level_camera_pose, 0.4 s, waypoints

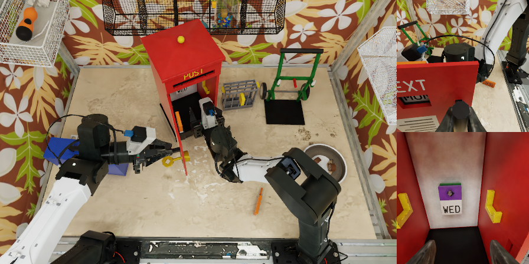R -7 694 441, -36 4 93, 93 1 36, 60. L -91 599 252, 96 21 16, 16 0 -99, 17. Camera 855, -1 89 45, 100 2 0
R498673360464504593593501536060 L477650313596521516516500401017

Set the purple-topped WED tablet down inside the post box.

R489670372458500591591500542060 L477650313596521516516500401010
